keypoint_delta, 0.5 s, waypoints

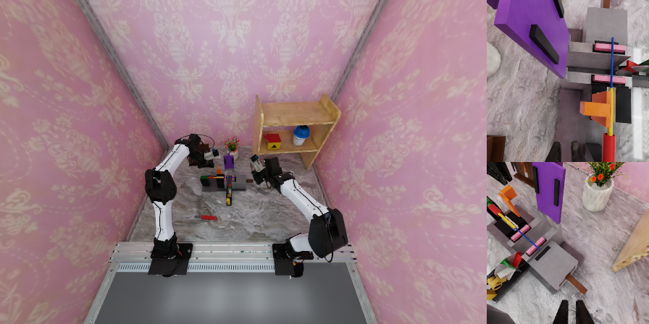R 61 697 473, -50 64 58, 76 1 65, 8. L -191 747 560, 57 82 7, 13 0 -99, 10. Camera 898, 0 79 62, 100 0 0

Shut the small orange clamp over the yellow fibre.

R500500500504500503497500497 L533497512482511509480511500
